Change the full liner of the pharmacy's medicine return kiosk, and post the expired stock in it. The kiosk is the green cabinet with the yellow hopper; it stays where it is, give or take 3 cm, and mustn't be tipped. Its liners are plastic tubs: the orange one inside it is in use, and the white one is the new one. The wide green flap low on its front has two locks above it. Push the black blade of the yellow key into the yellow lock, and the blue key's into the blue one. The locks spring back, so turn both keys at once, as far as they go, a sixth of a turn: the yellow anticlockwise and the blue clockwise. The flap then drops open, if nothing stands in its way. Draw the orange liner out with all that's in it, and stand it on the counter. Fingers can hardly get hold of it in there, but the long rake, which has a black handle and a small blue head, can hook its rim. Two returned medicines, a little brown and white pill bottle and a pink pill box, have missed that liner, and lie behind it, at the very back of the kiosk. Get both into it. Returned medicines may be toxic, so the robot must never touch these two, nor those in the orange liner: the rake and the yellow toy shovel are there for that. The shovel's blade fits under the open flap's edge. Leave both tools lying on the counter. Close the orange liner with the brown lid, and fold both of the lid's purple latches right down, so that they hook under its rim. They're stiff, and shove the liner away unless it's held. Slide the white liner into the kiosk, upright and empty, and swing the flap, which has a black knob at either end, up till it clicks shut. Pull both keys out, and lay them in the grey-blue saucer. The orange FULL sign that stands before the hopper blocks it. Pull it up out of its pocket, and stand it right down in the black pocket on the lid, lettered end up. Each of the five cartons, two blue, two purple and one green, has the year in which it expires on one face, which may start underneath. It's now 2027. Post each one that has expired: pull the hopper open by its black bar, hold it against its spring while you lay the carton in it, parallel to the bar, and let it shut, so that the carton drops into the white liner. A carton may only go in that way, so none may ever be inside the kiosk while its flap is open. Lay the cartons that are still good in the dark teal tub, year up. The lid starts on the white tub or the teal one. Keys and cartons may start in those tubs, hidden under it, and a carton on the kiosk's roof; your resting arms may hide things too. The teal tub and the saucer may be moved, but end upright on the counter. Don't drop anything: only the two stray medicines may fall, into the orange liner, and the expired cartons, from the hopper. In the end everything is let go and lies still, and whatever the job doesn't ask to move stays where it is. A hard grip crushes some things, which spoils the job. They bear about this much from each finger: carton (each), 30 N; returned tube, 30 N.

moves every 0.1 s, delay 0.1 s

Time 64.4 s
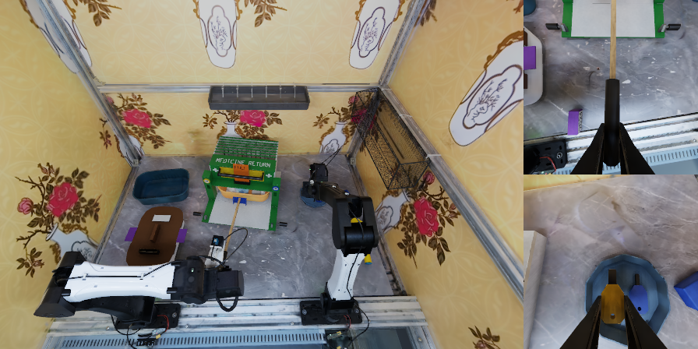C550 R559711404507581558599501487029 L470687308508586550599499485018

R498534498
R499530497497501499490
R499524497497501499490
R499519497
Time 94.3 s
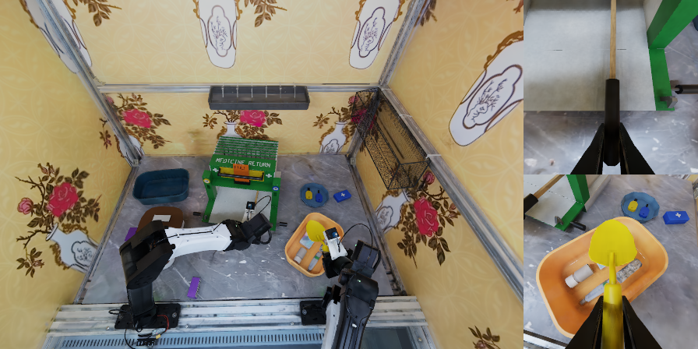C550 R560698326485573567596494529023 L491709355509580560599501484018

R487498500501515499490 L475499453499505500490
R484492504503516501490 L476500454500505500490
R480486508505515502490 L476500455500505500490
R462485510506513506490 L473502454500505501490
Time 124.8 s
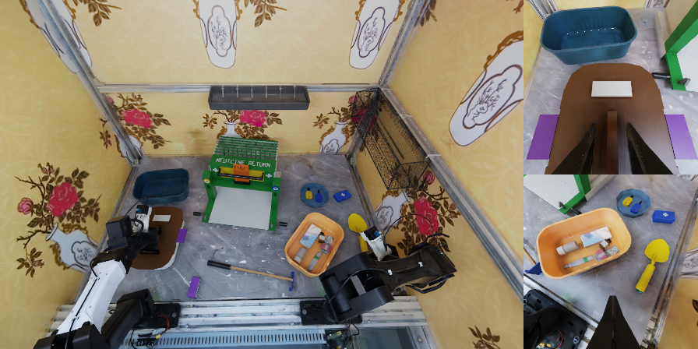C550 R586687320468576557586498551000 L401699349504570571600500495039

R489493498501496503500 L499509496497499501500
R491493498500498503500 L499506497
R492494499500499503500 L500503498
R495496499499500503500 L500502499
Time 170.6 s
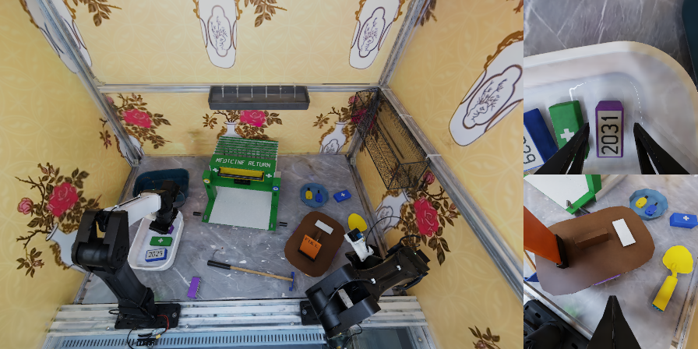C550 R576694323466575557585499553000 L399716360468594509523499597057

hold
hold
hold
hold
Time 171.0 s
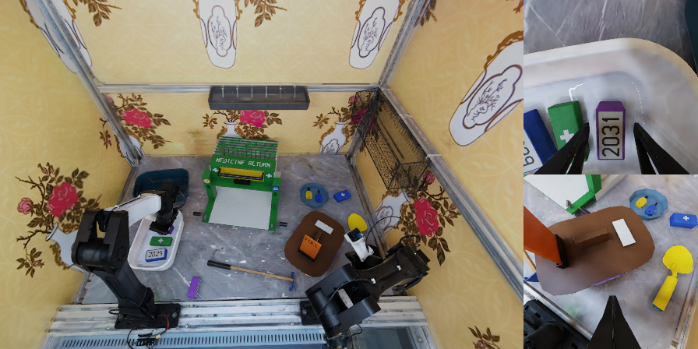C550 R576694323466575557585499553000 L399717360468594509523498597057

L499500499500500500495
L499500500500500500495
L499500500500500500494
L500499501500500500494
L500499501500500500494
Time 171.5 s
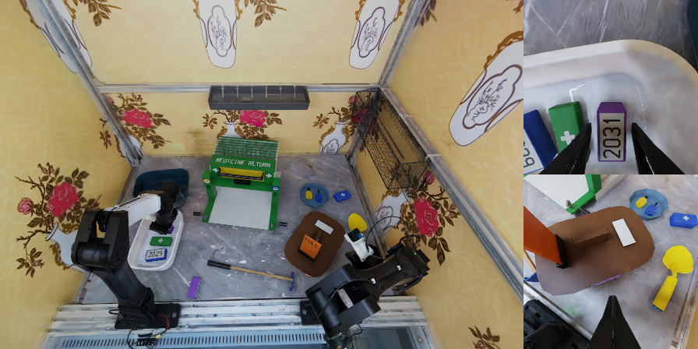C550 R576694323466575557585499553000 L399717360468594509523499597051

L500499501500500500494
L500499501500500500494
L500499501500500500494
L500499501500500500494
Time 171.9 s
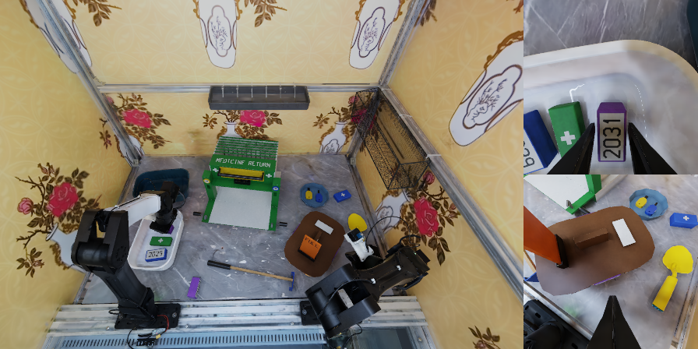C550 R576694323466575557585499553000 L399717360468594509523499597042

L500499501500500500494
L500499500500500500494
L500499501500500500494
L500499501500500500494
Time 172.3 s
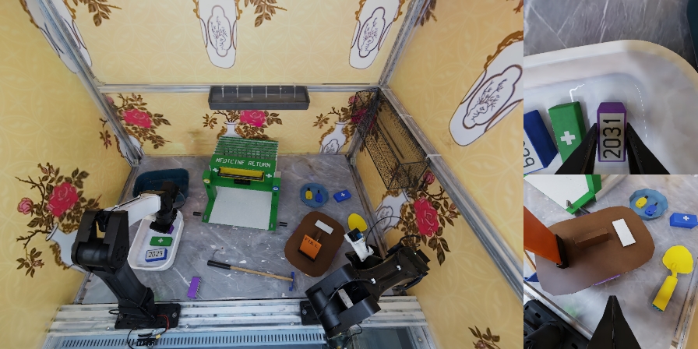C550 R576694323466575557585499553000 L399717360468594509523499597034

L500499501500500500494
L500499501500500500495
L500499501500500500495
L500479500501500500507
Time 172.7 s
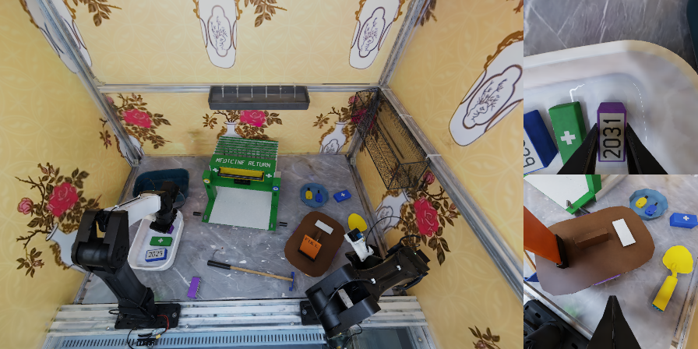C550 R576694323466575557585499553000 L399717360468594509523499597033

L500459500
L500447501503500500500
L500442499504501500500
L500451503501506500500
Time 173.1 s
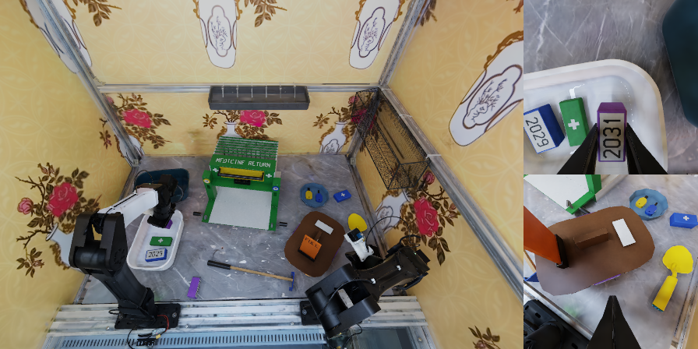C550 R576694323466575557585499553000 L399707362468594511523497597033

L499461508497512501500
L499470528498524501500
L499477544498533502500
L500487553498541502500
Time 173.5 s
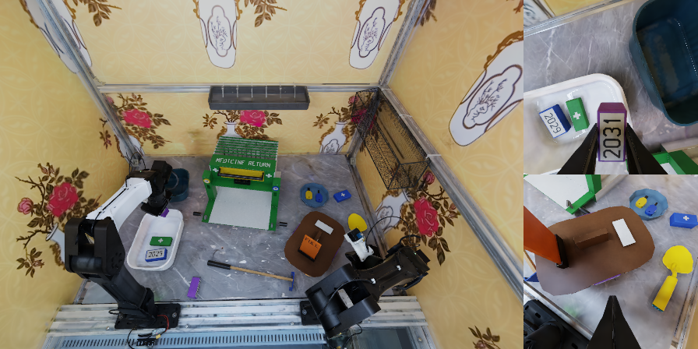C550 R576694323466575557585499553000 L398693369469594517535495593033

L501491557498545502500
L503496559499547502500
L504498563501548502500
L505505565502549502500
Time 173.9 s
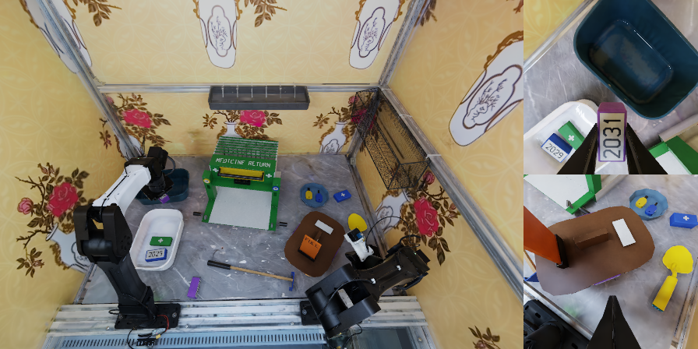C550 R576694323466575557585499553000 L397691386477594524569499572033

L505509566503550501500
L505515561502548501500
L505519557501546500500
L507513538501534500500
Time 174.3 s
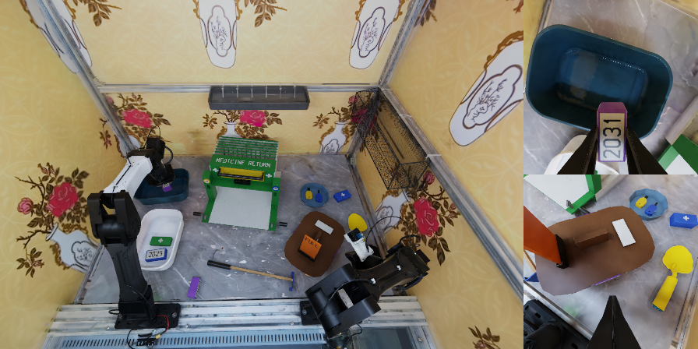C550 R576694323466575557585499553000 L397696404489595530594500535033

L508505521502522500500
L508498506502512499500
L507493505503506499500
L505493506504504499500
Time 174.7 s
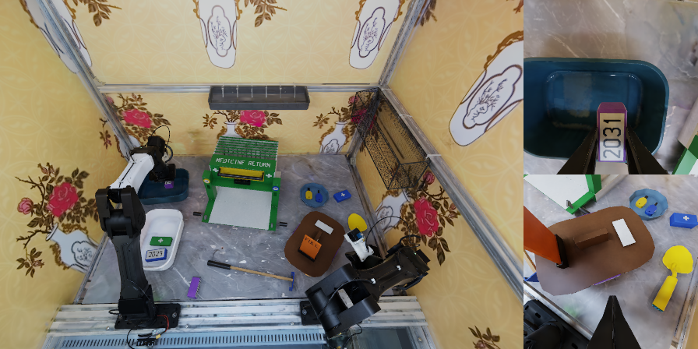C550 R576694323466575557585499553000 L397700410495595530599501514033

L504493506504502499500
L504493506504501499500
L503493506504501499500
L502493505503500499500
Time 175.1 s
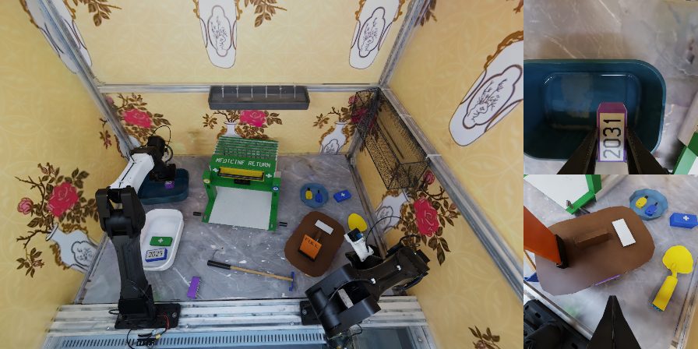C550 R576694323466575557585499553000 L398700410496595530599500512033

L502494504
L501494502
L500495502
L500496501
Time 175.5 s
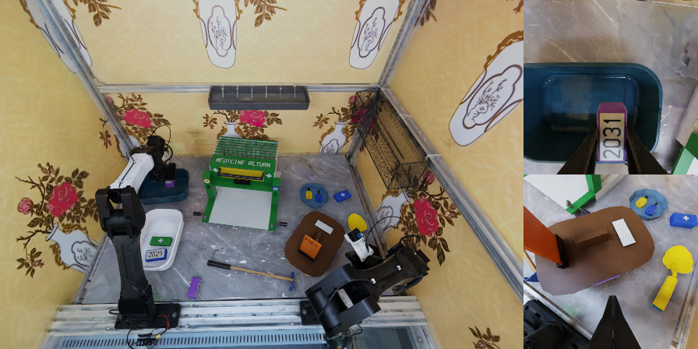C550 R576694323466575557585499553000 L398699411497595532599499512033

L500496501
L500496501
L500497500
hold
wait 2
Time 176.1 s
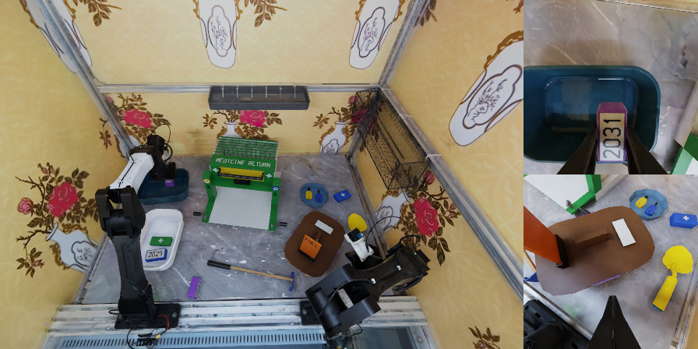C550 R576694323466575557585499553000 L398698412497594533599499512033

hold
L500514499
L501528499
L501540498
L501544498
L504537501500501501500
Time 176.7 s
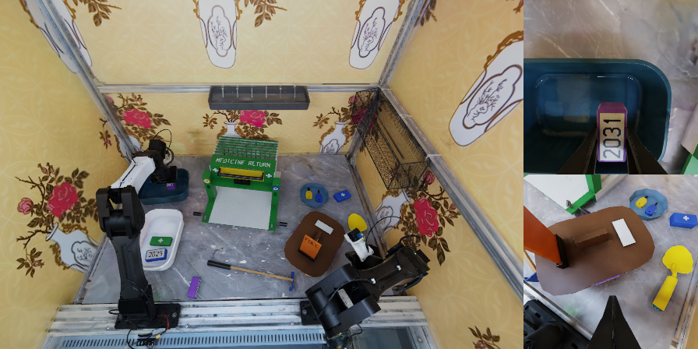C550 R576694323466575557585499553000 L399705410497595532599499512033

L507532504
L507528504
L506529502
L500528500
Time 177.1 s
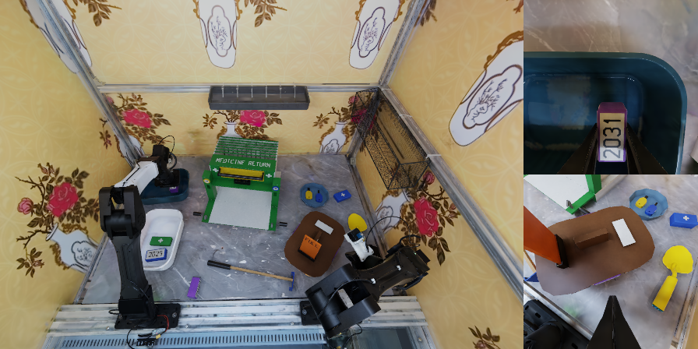C550 R576694323466575557585499553000 L400710411497594535599499512033

L494526500498499500500
L494524499497499500500
L497525497496500500500
L497526495495500500500
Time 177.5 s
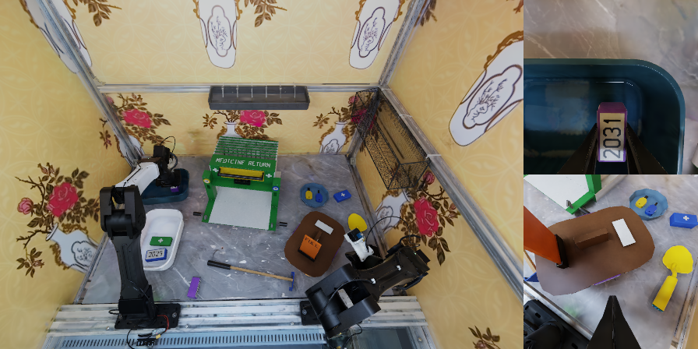C550 R576694323466575557585499553000 L400710413497593537599498511033

L497526494495500500500
L496526494494500501514
L496526493494500501514
L497525494494500501509
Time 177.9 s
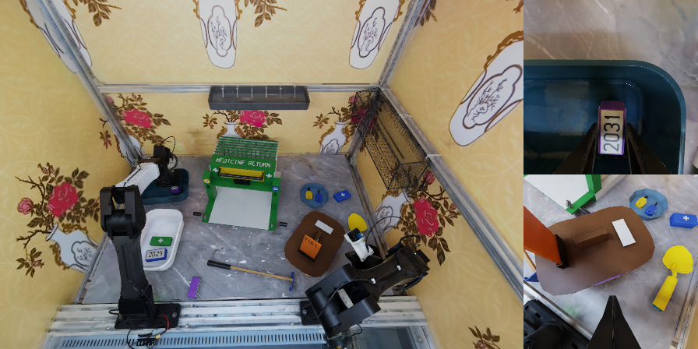C550 R576694323466575557585499553000 L400711413497593537599498511041

L497519494495500500500
L498510497
L499502499
hold
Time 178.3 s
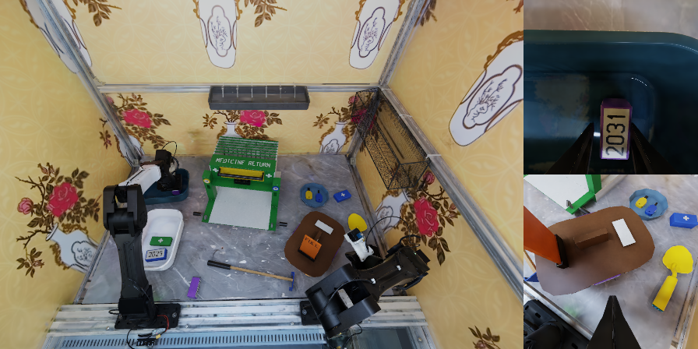C550 R576694323466575557585499553000 L399717411497594533599499512045

hold
hold
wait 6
L501498501
L500498501
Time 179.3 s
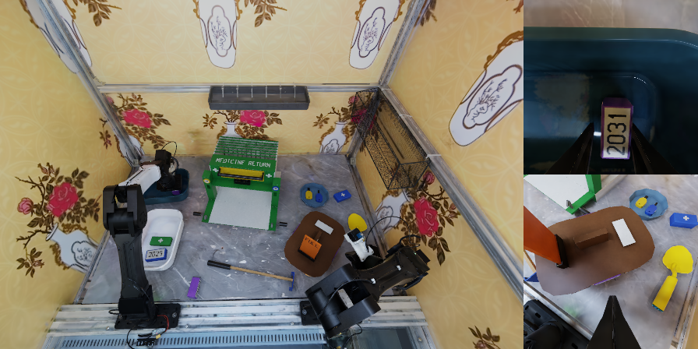C550 R576694323466575557585499553000 L399717411497595532599499512045

L501498501
L500498501
L501474492
L502450483
L503432472
L503418466505500500500
L504434454506501500500
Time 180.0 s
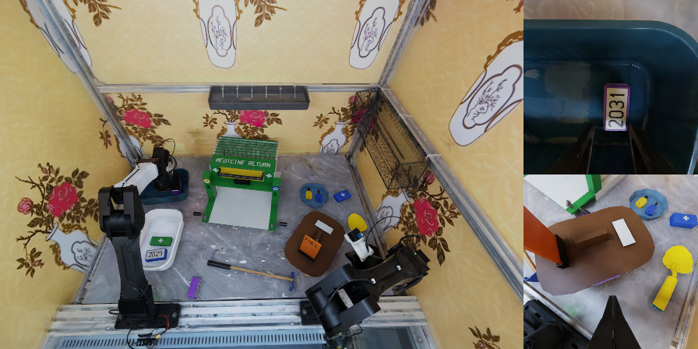C550 R576694323466575557585499553000 L400708406497595531599499512045

L504463439503501500500
L501494428497502500500
L496505430497502501500
L495507432496504501540
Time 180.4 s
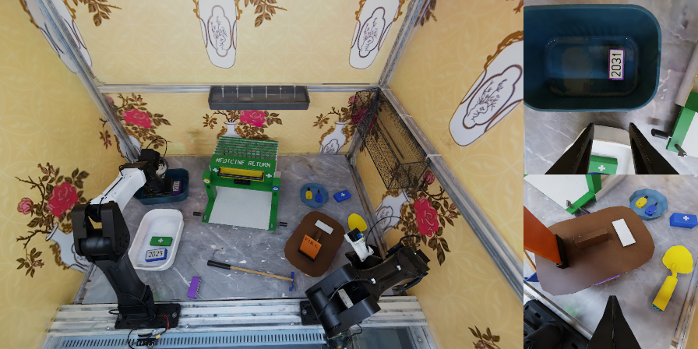C550 R576694323466575557585499553000 L401697386498595531599499510045

L494505432496505500540
L496506434496507500528
L498509433495508500508
L501514436494510499505
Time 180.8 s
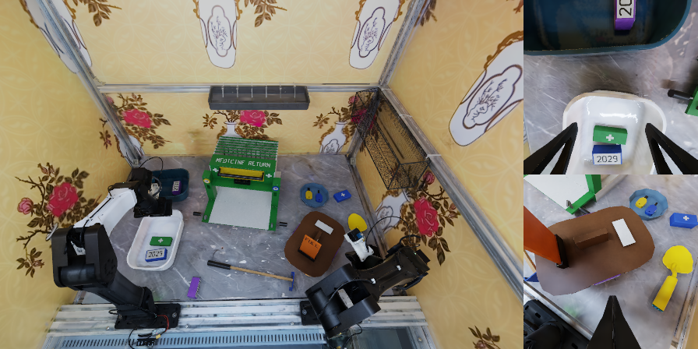C550 R576694323466575557585499553000 L400700364498597524600500506090

L503517439493510499500
L503513460495508499500
L503507478497505499500
L502501492
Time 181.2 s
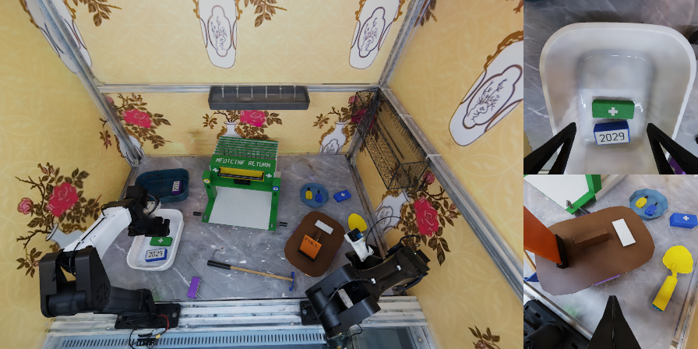C550 R576694323466575557585499553000 L400705347500599517600500497092

L501500494
L501500494
L501500494
L501500495
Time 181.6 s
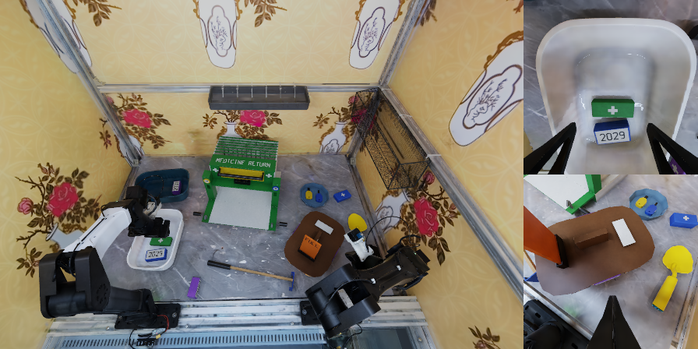C550 R576694323466575557585499553000 L400705347500599517600500496092

L501500497
L501500498
hold
hold
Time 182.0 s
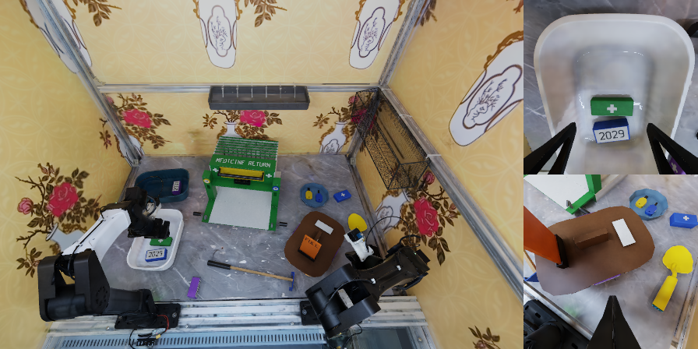C550 R576694323466575557585499553000 L400705346501599517600500496092

hold
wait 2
L500511500
L500521501
L500525502
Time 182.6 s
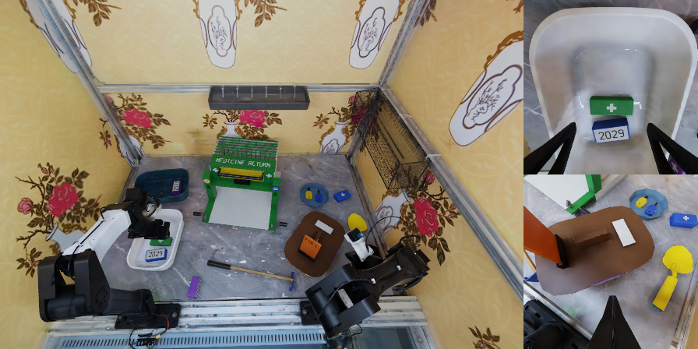C550 R576694323466575557585499553000 L401706345501599516600499496092

L500523506
L499522509
L499521510
L499522509
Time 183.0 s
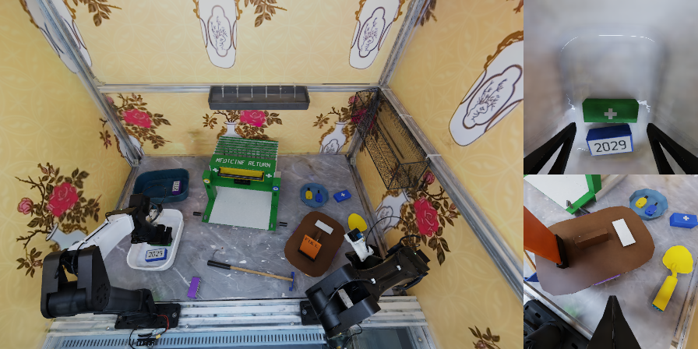C550 R576694323466575557585499553000 L401713344502599515600499496092

L499521509
L499515508
L499509508
L499504508
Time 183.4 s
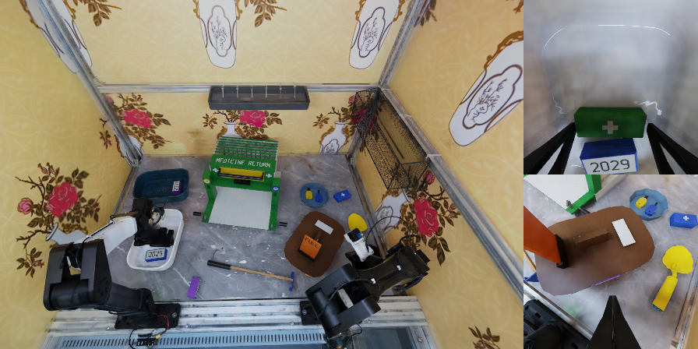C550 R576694323466575557585499553000 L401718344502599516600499496092

L499504506
L499504504
L500504504
L500504503
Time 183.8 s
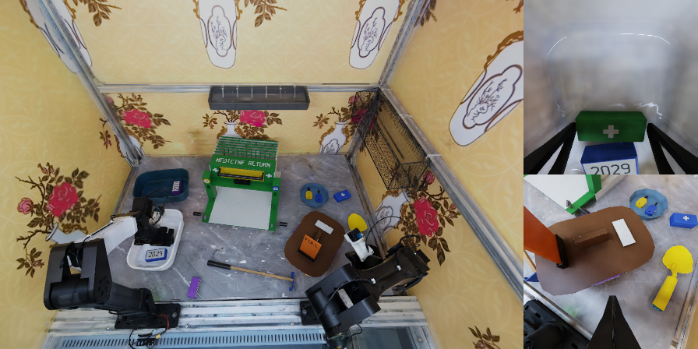C550 R576694323466575557585499553000 L401719345501599517600499496092

L500502502
hold
hold
hold
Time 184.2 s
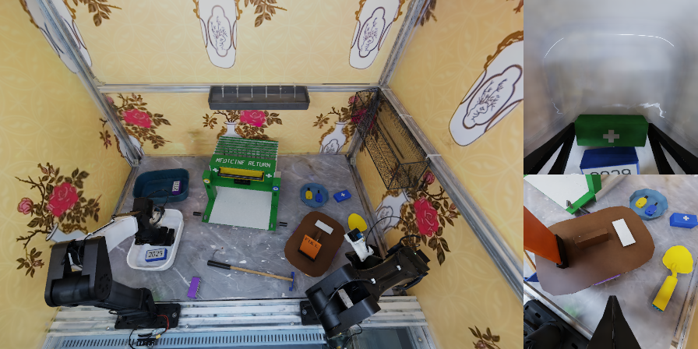C550 R576694323466575557585499553000 L401719346501599517600499496092

hold
L500500500500501500495
L500500500500501500495
L500500500500501500494
L500500500500501500494
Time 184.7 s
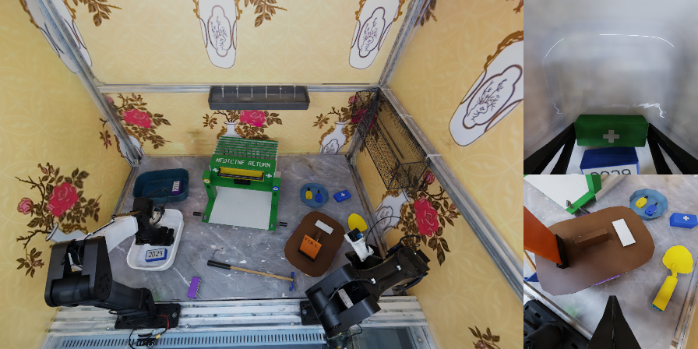C550 R576694323466575557585499553000 L401719346501599517600499496087

L500500500500501500494
L500500500500501500494
L500500500500500500495
L500500500500500500495
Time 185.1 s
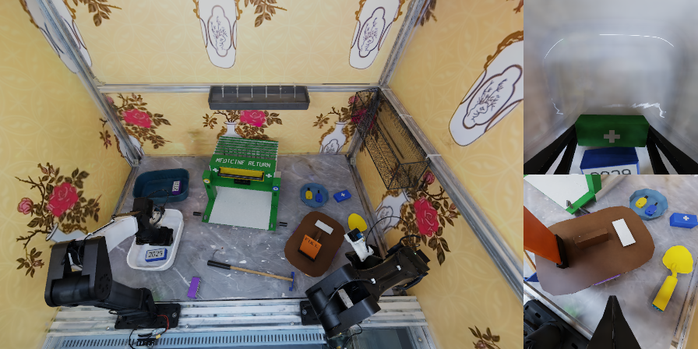C550 R576694323466575557585499553000 L401719346501599517600499495082

hold
L500481500500500500507
L500461499
L500449499
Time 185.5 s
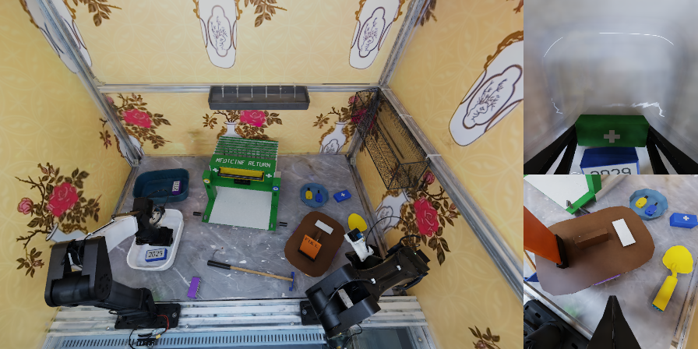C550 R576694323466575557585499553000 L401718345502599516600499495081

L501443500503499500500
L509449495501500501500
L516455491499500502500
L535462492499500501500
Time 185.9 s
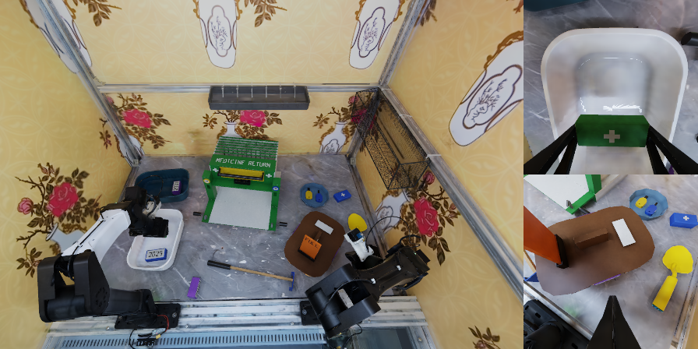C550 R576694323466575557585499553000 L400704348501598521600500495081

L549466492
L558481490498494500500
L560493489497489500500
L559504491499483499500
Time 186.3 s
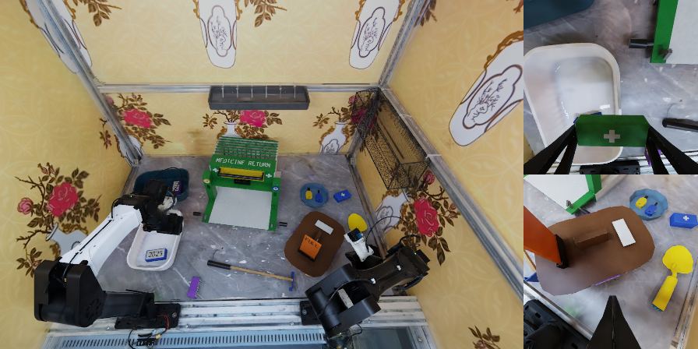C550 R576694323466575557585499553000 L420695347503598519599499488081

L559510494501480499500
L559512496503478499500
L559512498505477499500
L560512499505477498500
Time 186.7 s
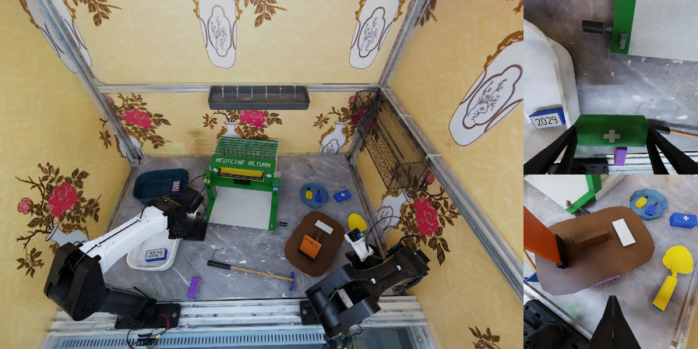C550 R576694323466575557585499553000 L441700341501599515600499496081

L562510501506477498500
L563510501506478497500
L564511500505478497500
L558511497504479499500
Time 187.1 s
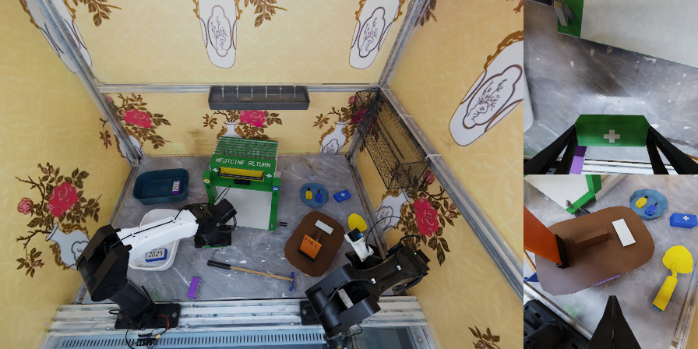C550 R576694323466575557585499553000 L462707339499599515600499510081

L553510495503480500500
L532504498503484501500
L512499501503488501500
L497507502503491502500
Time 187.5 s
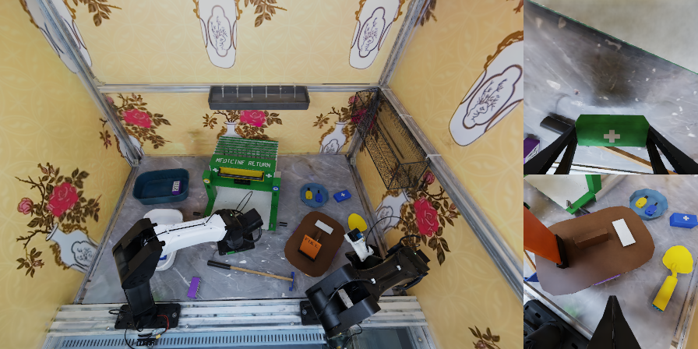C550 R576694323466575557585499553000 L479711336499599516598497522081

L492518503503494503500
L492522502503496503500
L492523502502497504500
L494518504502497502500
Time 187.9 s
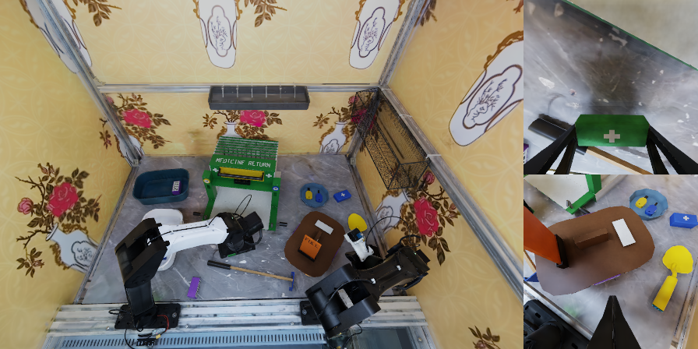C550 R576694323466575557585499553000 L478716336498599516597498526081

L495515505501497501500
L494511504501497502500
L494507504500497502500
L494504502500497502500
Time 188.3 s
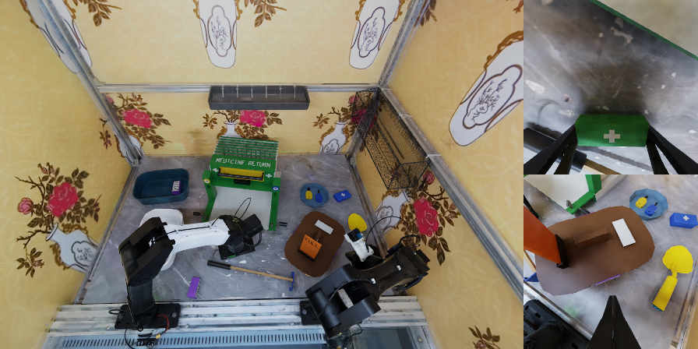C550 R576694323466575557585499553000 L478720336498599516596497526081

L494503501500497502500
L493503500500498503514
L493503500500498503511
L493503500500498503508
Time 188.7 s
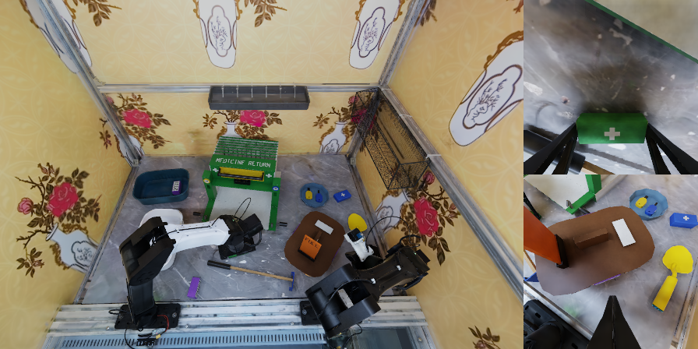C550 R576694323466575557585499553000 L479720337499599516596497527088

L494502500500498502500
L495501501
L497500501
L498500501
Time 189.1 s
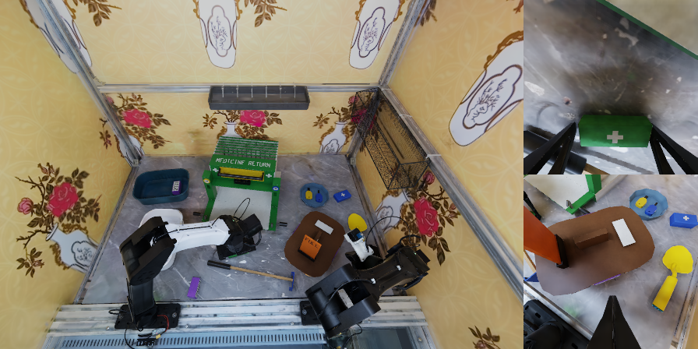C550 R576694323466575557585499553000 L478720337498599516596498528092

hold
hold
hold
L499474495
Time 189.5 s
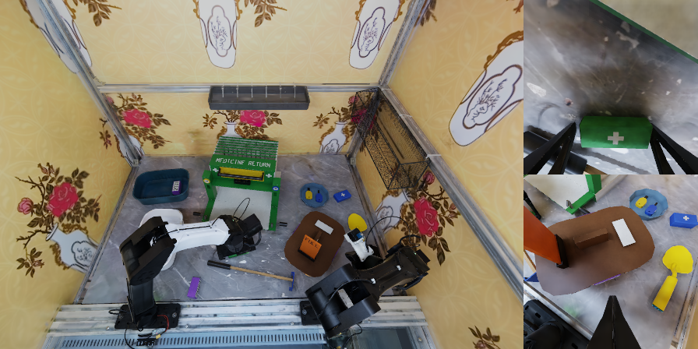C550 R576694323466575557585499553000 L477720337497599517596498529092

L499448491
L486436488501494500500
L474432488503488498500
L454448483503481500500
